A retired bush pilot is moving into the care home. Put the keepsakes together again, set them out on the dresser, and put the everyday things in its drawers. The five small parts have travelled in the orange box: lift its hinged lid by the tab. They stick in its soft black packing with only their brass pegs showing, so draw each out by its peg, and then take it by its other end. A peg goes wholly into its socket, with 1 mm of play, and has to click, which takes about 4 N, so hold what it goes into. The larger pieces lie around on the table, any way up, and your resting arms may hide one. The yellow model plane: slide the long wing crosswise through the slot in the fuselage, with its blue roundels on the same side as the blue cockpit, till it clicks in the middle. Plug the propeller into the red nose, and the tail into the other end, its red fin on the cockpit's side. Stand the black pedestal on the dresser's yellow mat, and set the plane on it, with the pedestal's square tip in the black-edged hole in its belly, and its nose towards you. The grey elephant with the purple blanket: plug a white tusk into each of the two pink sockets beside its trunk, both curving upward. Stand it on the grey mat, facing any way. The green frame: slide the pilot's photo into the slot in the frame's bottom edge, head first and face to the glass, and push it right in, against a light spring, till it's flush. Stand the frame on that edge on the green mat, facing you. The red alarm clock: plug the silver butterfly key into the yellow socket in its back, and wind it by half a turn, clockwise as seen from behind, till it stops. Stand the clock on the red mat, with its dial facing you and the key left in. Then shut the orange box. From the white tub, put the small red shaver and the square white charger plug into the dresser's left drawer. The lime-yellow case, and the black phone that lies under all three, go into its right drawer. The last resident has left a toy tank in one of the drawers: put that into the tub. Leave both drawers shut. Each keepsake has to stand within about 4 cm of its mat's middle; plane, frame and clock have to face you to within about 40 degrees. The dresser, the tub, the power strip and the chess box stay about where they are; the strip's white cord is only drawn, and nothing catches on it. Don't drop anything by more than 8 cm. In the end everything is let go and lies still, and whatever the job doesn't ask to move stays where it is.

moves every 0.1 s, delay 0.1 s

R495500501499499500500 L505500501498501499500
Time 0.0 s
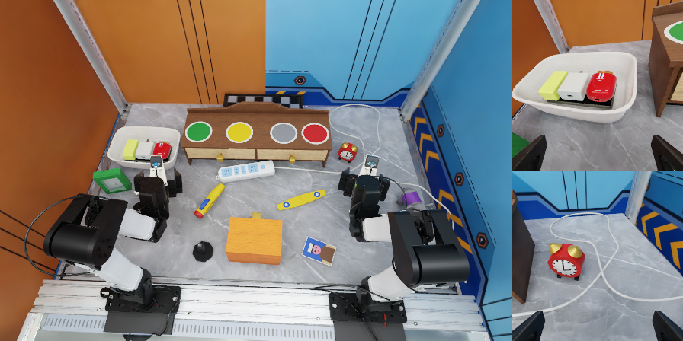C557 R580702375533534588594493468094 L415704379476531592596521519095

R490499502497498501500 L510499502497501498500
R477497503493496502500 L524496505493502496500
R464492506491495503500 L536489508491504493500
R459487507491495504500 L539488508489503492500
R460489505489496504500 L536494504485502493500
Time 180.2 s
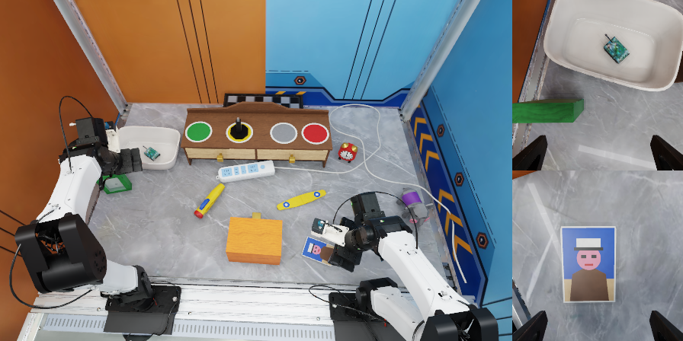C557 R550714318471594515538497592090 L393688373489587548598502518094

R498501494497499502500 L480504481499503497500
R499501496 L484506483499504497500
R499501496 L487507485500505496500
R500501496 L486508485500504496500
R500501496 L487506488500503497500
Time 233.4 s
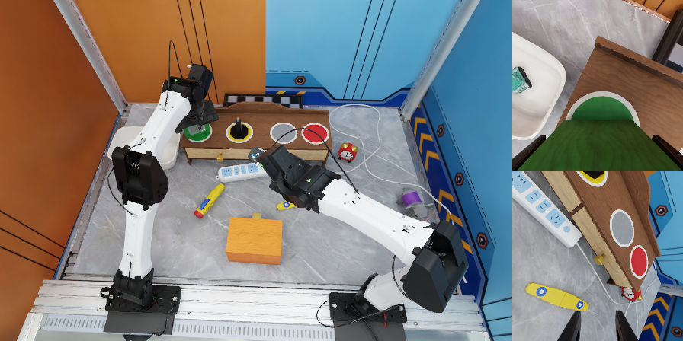C557 R517673362502567574554437556031 L444687414482590539592502540094

R535497505498509506500 L507476482
R543497507498511506500 L508474476
R535495505499509506500 L505477479
R533495504499509506500 L504479477
R534496504499510506500 L505480476
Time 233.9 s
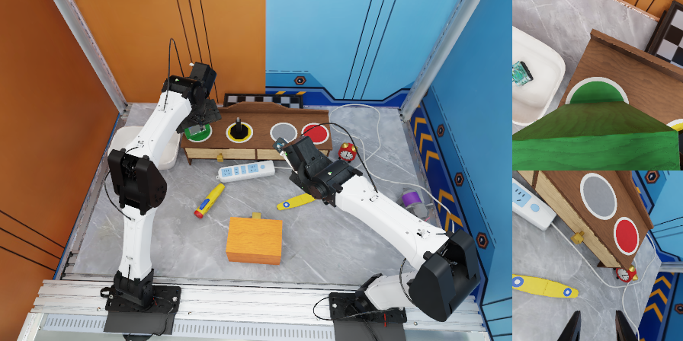C557 R532674365510569571564440549031 L447682410483589541592500539094

R543498506498512506500 L507480472
R534497503499509505500 L505482475
R533497502499509505500 L510486470497501501500
R534497502499509505500 L514491465494503500500
R538498503499511506500 L518495461492504500500
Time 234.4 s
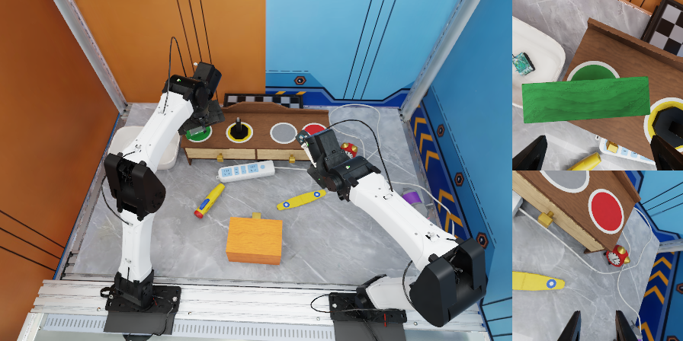C557 R546675367518571568572444540031 L452677403483590541592500538094

R531497502500509505500 L523499457490506499500
R518497499501505504500 L526501455489507498500
R510496498501502504500 L528503453488508497500
R507495498501501504500 L521502461490506497500
R505493499502501503500 L520502461490506497500
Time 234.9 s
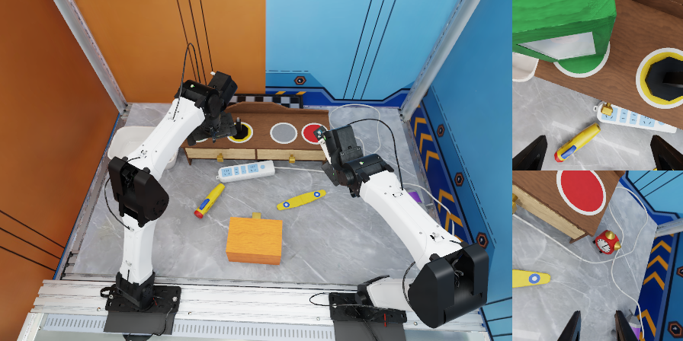C557 R556676368523573564578446533031 L462678390487594533596504529094

R501493499502500503500 L521502459490506497500
R500493498502500502500 L524504455488507497500
R500493498502500502500 L520501460490506497500
R500493499502500503500 L520502460490506497500
R501493499502500502500 L519502458489505497500
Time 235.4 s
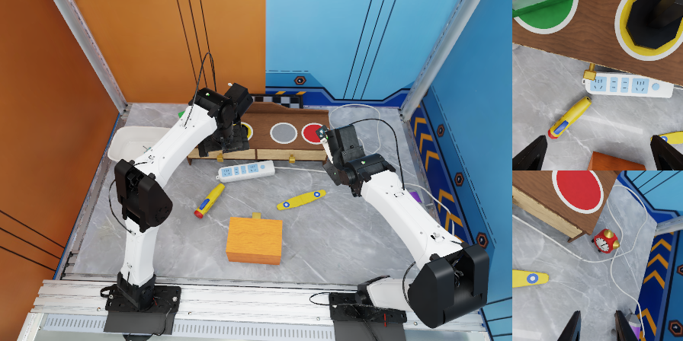C557 R557676368524573564578446532031 L471681379492597524598504519094

R501493498502500502500 L522503453488506497500
R500493498502500502500 L518501459490505497500
R500493499502500502500 L518502458489506497500
R501493499502500502500 L517501457489506497500
R501493499502500502500 L520502453488507497500
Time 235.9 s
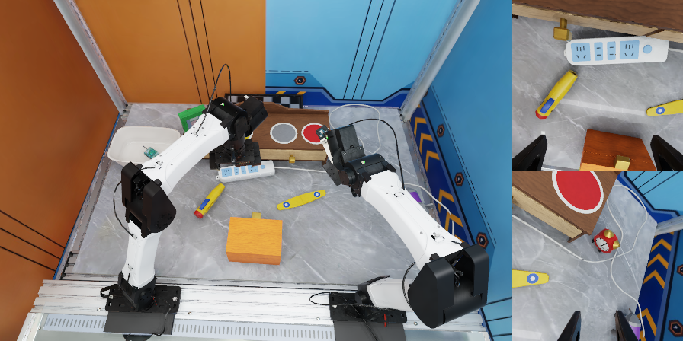C557 R557676368524573564578446532031 L480684368495599515599503511094

R500493498502500502500 L515501458490505498500
R500493498502500502500 L516501457489505498468
R500493498502500502500 L515501456489505498468
R501493499502500502500 L517502453488506497482
R501493499 L513502458489505498500
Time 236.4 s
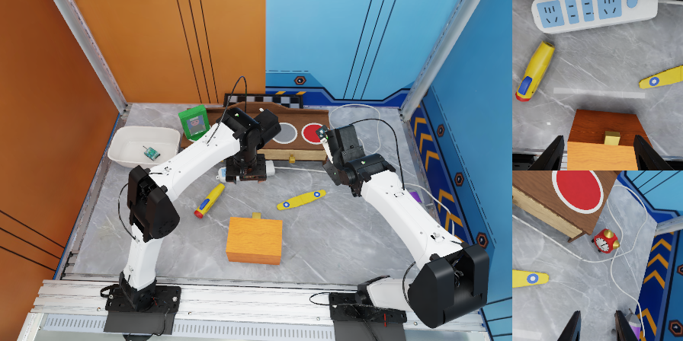C557 R557676368524573564578446532031 L489686355499600504600501501063

R500494499 L509504463490504499500
R500495499 L505505469492503499500
R500495499 L503508471492502500500
R500496499 L504506474493502500500
R500497499 L505502478495501499500
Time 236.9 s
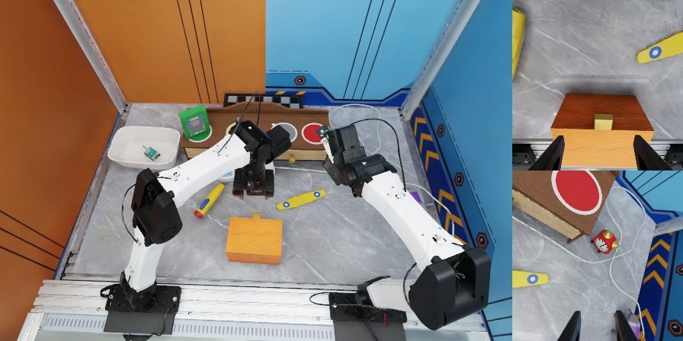C557 R557675368523572565578446531031 L493691345499600495600501494063

R500497499 L502503483496501499500
R500497499 L498506486496500500500
R500497499 L496507488496499500500
R500498499 L496506489497499500500
R500498499 L497506489497500501500
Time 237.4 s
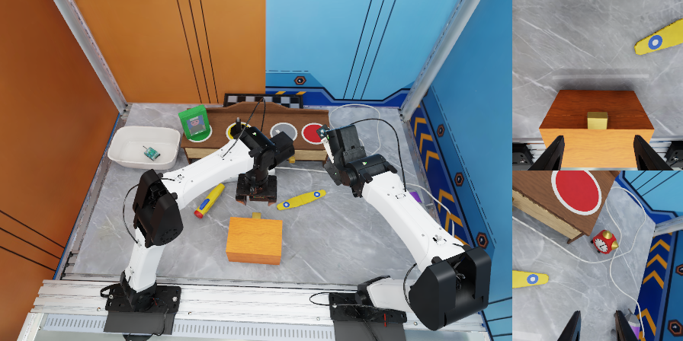C557 R557675368523572565578446531031 L495694342499600493600501493063

R500498500 L497503489
L497501489
L496501489
L495500489497499501500
L495499489497499501500
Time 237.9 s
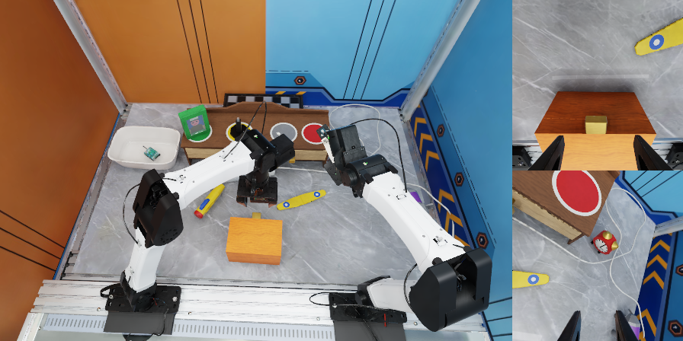C557 R557674368523572565579447531031 L495695342499600493600501493063

L495499489497499501500
L495499489497499501500
L495499489497500501500
L495499489
L495499489
L495499489497500501500
L495499489
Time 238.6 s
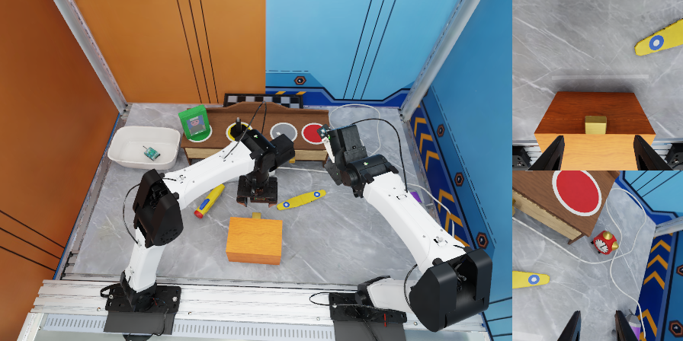C557 R557674368522572565579447531031 L495695342499600493600501493063

L495498491
L497496493
L497495496
L497496497
L497497497
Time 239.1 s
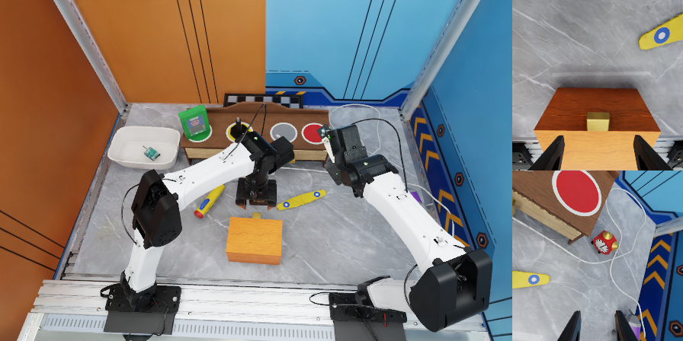C557 R557674368522572565579447531031 L495696340498600491600501493063

L497497497
L498497498
L498497498
L498498498
L498499499
L499499499
L499499499
L498499499
L498499499
L499499499
L499499499
L499501498
L499504497
L499511494
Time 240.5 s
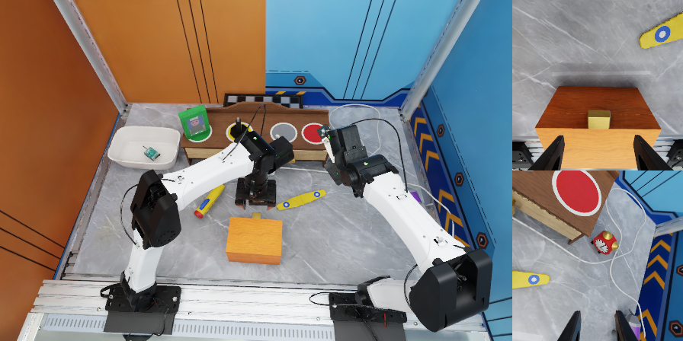C557 R557674368522572565579447531031 L494695340498600490600501493063

L500516494500501500500
L503516496
L505514500
L506511503502500497500
L505510503502500498500
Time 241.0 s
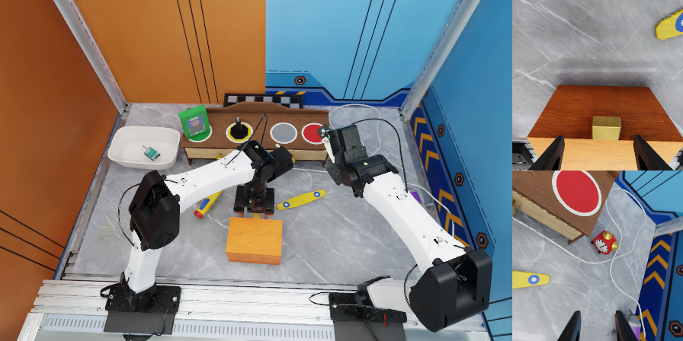C557 R557674368522572565579447531031 L493701337495599489600504492063

L505509503
L505512502
L505512502
L504514502
L504516502
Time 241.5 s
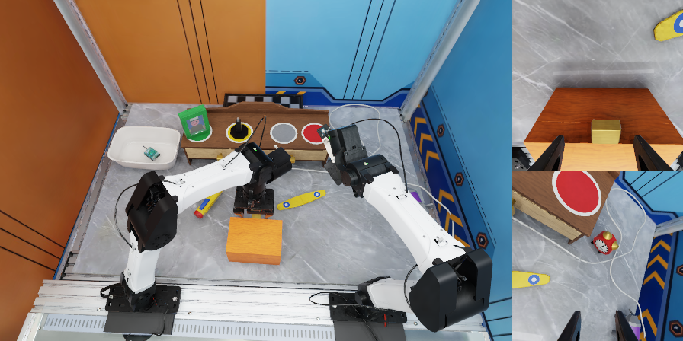C557 R557674368522572565579447531031 L493702337497599490600502492063

L504516502
L504516502
L504516502
L504516501
L504516501
L504516501
L503516501
L503516501
L503516501
L503516501
L503516501
L503516501
L503516501
L503516501
L504516501
L503516501
L503516501
L504516501
L503516501
L503516501
L503514501
L503512501
L504503502
L505494504
L505486505
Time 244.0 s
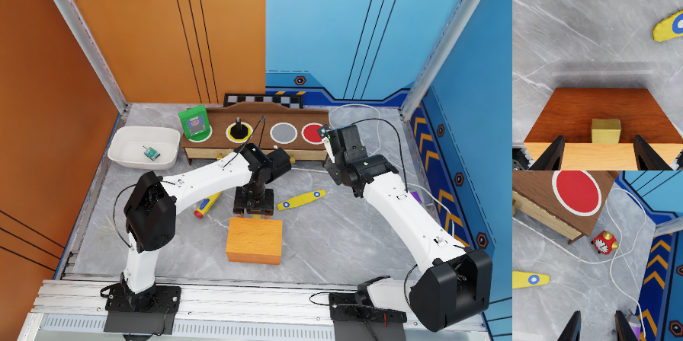C557 R557674368522572565579447531031 L493701337498600491600501492063

L503481505
L500489502498500503500
L497498500496500504500
L496506499496500505500
L497509500497500504500
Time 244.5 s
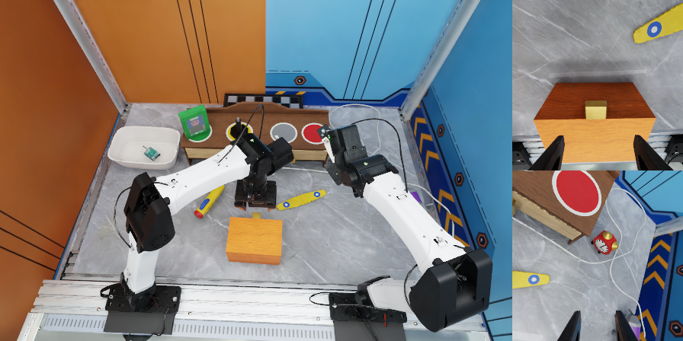C557 R557674368522572565579447531031 L495693338501600493600498492063

L499509501497500503500
L500509502498500503500
L500509502498500503500
L500508503498500502500
L500509503498500502500
L500509503498500502500
L501509502498501502500
L501509503498501502500
L501509503498501503500
L501509503498500503500
L501509503
L500508503
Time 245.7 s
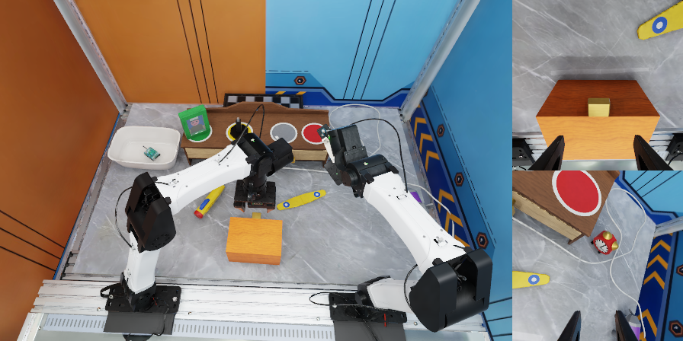C557 R557674368522572565579447531031 L494693337500600491600500492063

L500508503
L501508503
L501508503
L501508504
L501508504
L501508504
L501509504
L501509503
L500508502
L500505502
L500505502
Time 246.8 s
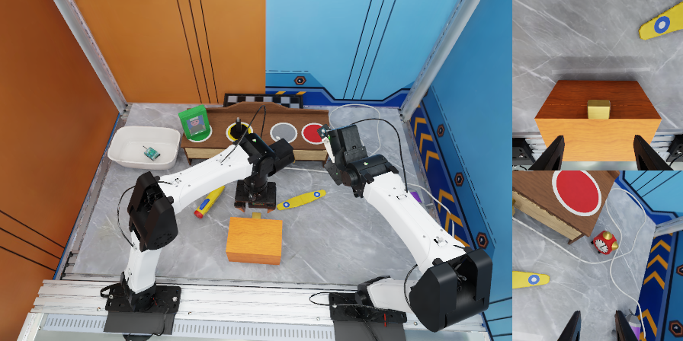C557 R557674368522572565579447531031 L494694337499600490600501492063

L500505502
L500504502
L500501500500500500500
L500500500
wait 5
L500502501
L500504502
L500508503
L501511504
L501513505
L501513506
L501514507
L500514507500501501500
L501514507
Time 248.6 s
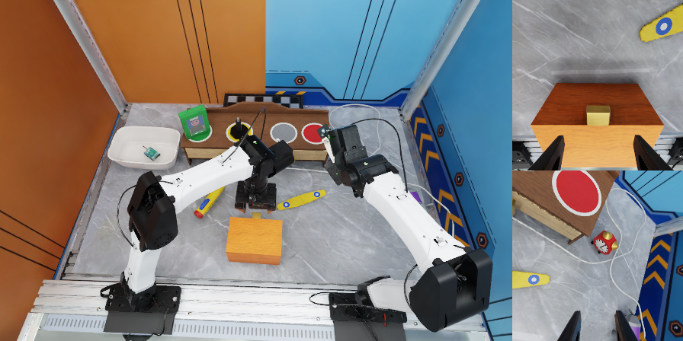C557 R557674368522572565579447531031 L494696338499600491600500492063

L500513506
L500513505
L499512504
L499511504
L499511503
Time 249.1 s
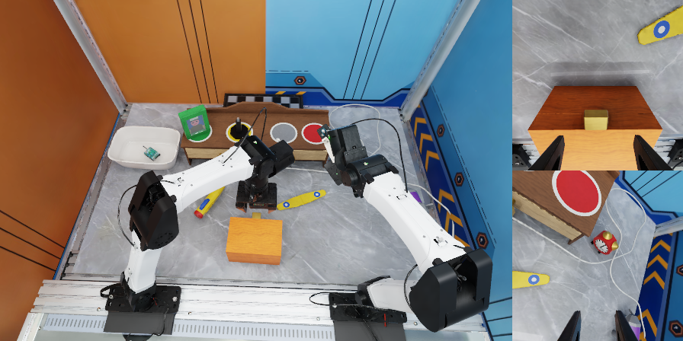C557 R557674368522572565579447531031 L495697338500600491600500492063

L499510503
L499510503
L499510503
L499510503
L499510503
L499509503
L499506502
L500502501
hold
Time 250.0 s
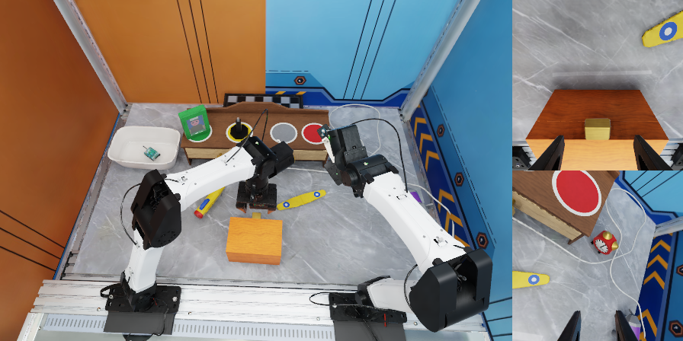C557 R557674368522572565579447531031 L495699339498599490600501491063

hold
L500503500
L500505500
L500509499
L500510499
L501510500
L502508500
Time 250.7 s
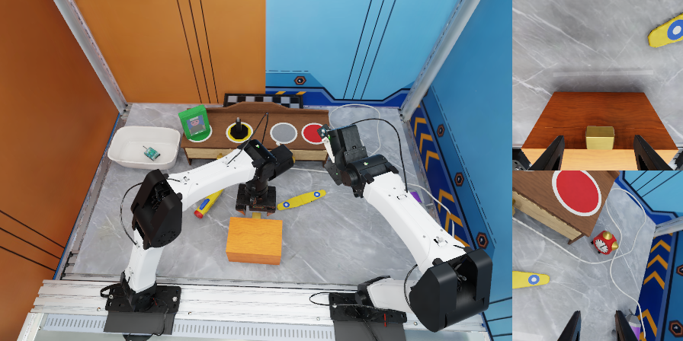C557 R557674368522572565579447531031 L494702339497599489600502491063

L503507501
L502506500
L502506500
L502503500
L502501500
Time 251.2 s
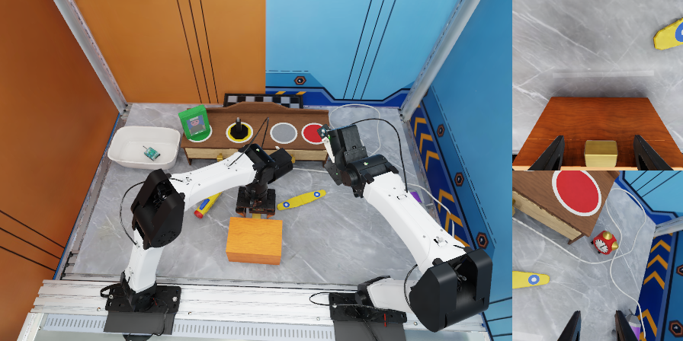C557 R557674368522572565579447531031 L494706338497599489600502491063

L502499500
hold
hold
hold
hold
hold
L501498499
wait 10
L500499500500499500495
L500499500500499500495
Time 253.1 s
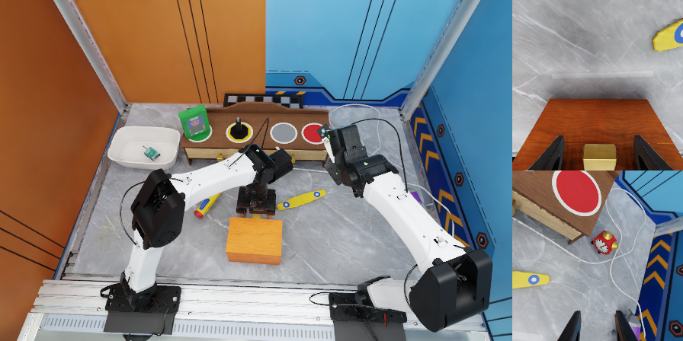C557 R557674368522572565579447531031 L494706339498599490600501491062

L500499500500499500495
L500499500500500500495
L500499500500500500495
L500499500500500500495
L500499500500500500495
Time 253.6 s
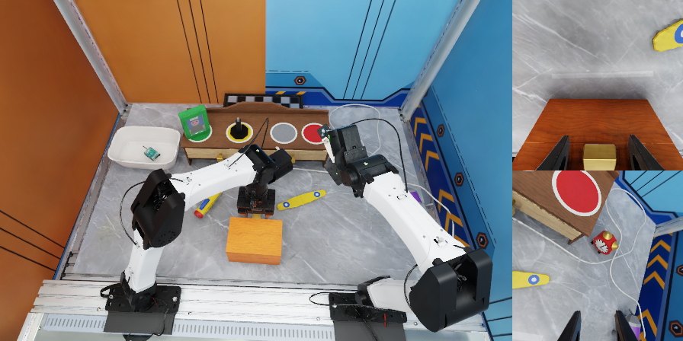C557 R557674368522572565579447531031 L494706339498599490600501492054

L500499500500500500495
L500499500500500500495
L500499500500500500495
L500499500500500500495
L500499500500500500495
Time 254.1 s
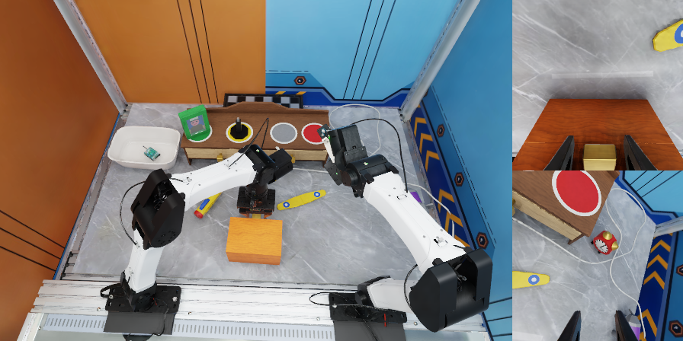C557 R557674368522572565579447531031 L494706339498599490600501492045

L500499500500500500495
L500499500500500500495
L500499500500500500495
L500499500500500500495
L501499501500500500495
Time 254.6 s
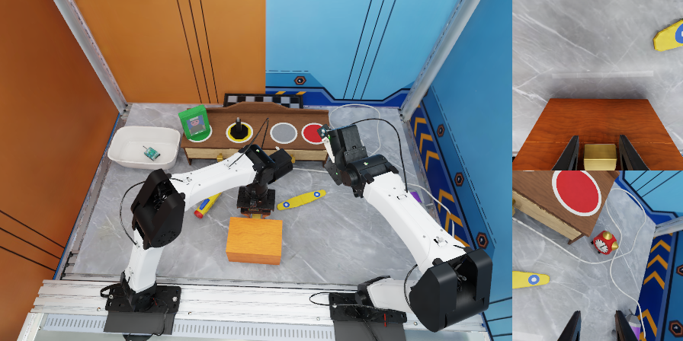C557 R557674368522572565579447531031 L494706339498599490600501492036

L501499501500500500495
L501499501500500500495
L500501500500500500495
L499502500500500500495
L500502500500500500495
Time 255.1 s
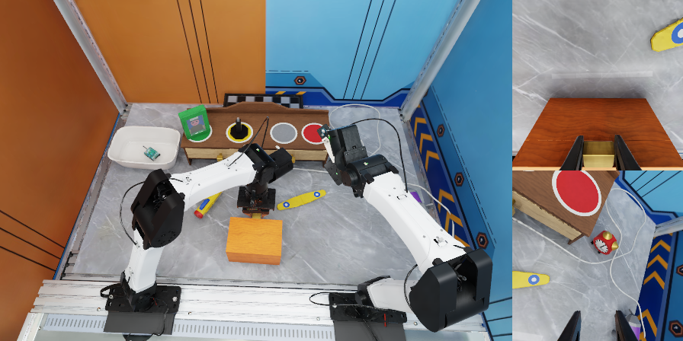C557 R557674368522572565579447531031 L494705339498599490600501492028

L500502500500500500495
L500502499500500500495
L500502500500500500495
L500502500500500500508
hold
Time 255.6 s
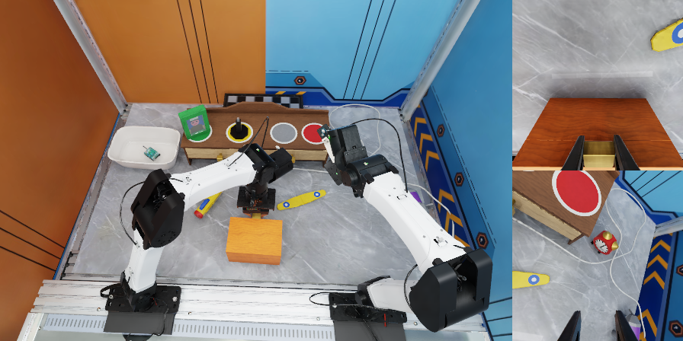C557 R557674368522572565579447531031 L494705339498599490600501492027

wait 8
L500499499
L500497499
L499487497503500500500
L499476495505500500500
L499466490508500500500
L499457486509500499500
L498454480509500499500
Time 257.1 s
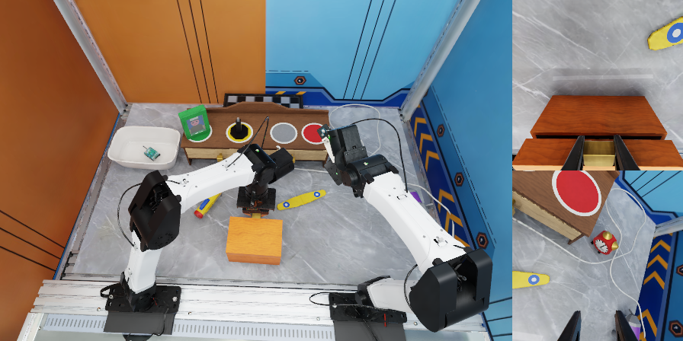C557 R557674368522572566579447531031 L494702338498600495600502491027

L498456477509499499500
L498460473508499500500
L498464471508499500500
L498468468507499499500
L498472466507499499500
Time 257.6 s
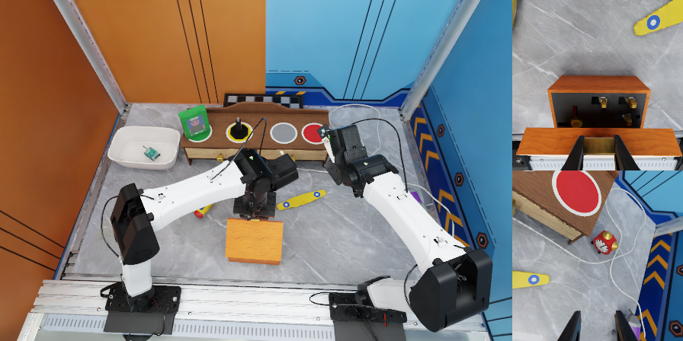C557 R557674368522572566579447531031 L494688330499600507600502491027

L498477464507499499500
L498481464508499499500
L498487462507498499500
L498491461506498498500
L498496460506498498500
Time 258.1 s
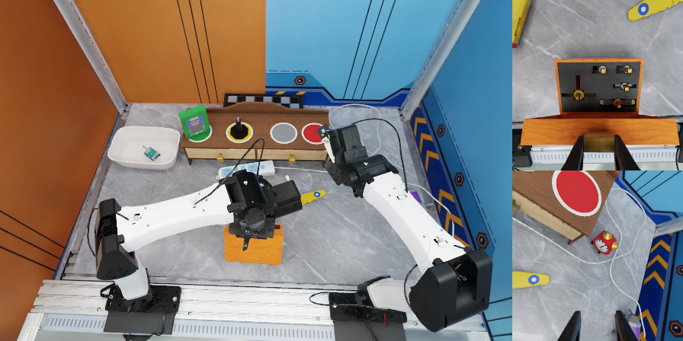C557 R557674368522572566579447531031 L492681317500598520599502490027

L498500461506498499500
L498505462506497499500
L498509463506497499500
L499508475503497499500
L499510480503497500500
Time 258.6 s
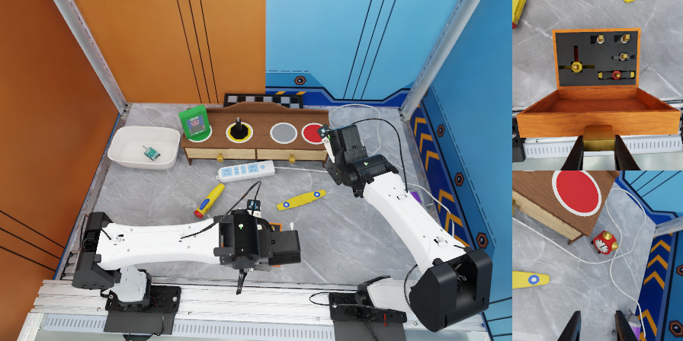C557 R557674368522572566579447531031 L491681301502596529599501489027

L500511483504497500500
L499512484505497500500
L499511488504497500500
L499510493504497500500
L500508495504498500500
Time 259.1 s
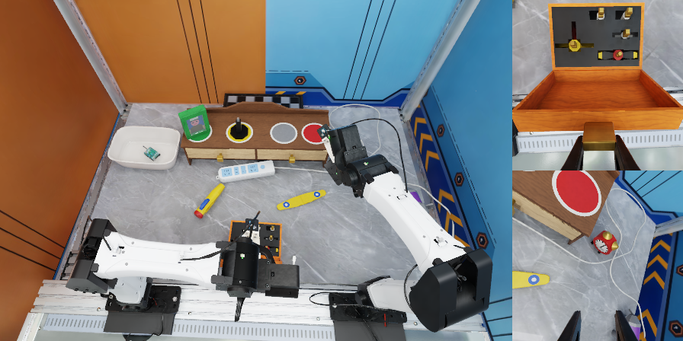C557 R557674368522572566579447531031 L490684293503595531599501490027

L500509496504498500500
L499508497504498500500
L500508498505498500500
L500507499505498501500
L500506501505498501500
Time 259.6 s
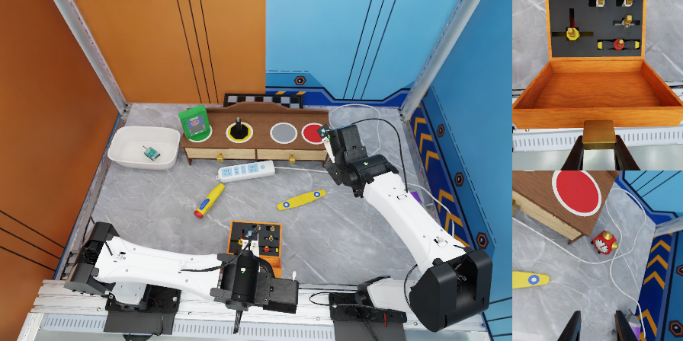C557 R557674368522572566579447531031 L490687289503594533599500490027

L499506502505498501500
L499505504505498501500
L499504505505498501500
L500503506505499501500
L500502507504499502500
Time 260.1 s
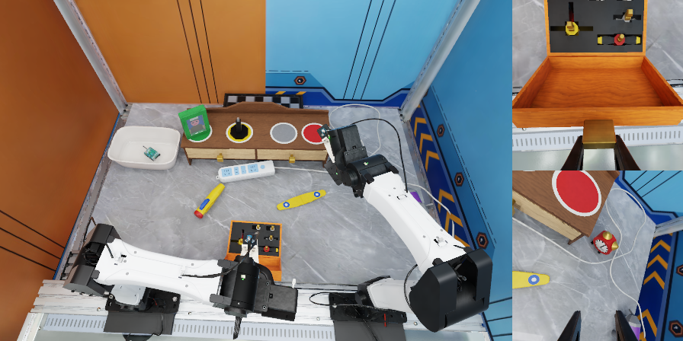C557 R557674368522572566579447531031 L490688288504594533600499490027

L499502507504499502500
L499502507504499502500
L500502507504499502500
L500502507504499502500
L499502507504499502500
L499501507504499502500
L500502507504499502500
L500502507504499502500
L499502507504499502500
L499502507504499502500
L499501507504499502500
L500502507505499502500
L499501507504499502500
L499502507504499502500
L500502507504499502500
L500502507504499502500
L500502507504499502500
L499502507504499502500
L500502507504499502500
L499501507504499502500
L499501507504499502500
R497501498499498500500 L500501507504499502529
R495502496497497500500 L499501507504499502530
R483505487493491499500 L499501506504499502518
R472508479488486498500 L499501506504499501500
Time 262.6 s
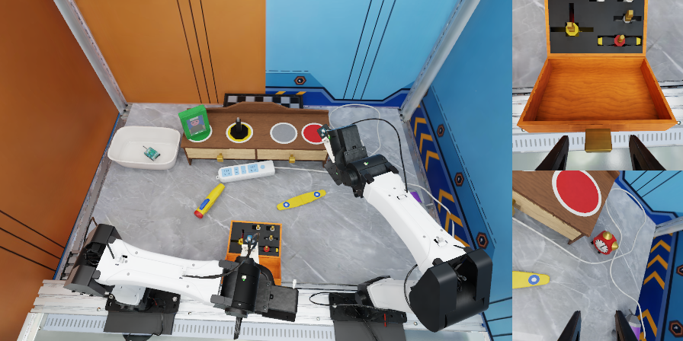C557 R557674368522572565579447532031 L490688288504594534600500491055

R464512471483481497500 L499500505503500501500
R462515466480479496500 L499499505503500502500
R474517472483484496500 L499499504503500502500
R475521469481484495500 L499490501503500502500
R473521466480483495500 L499481498503500502500
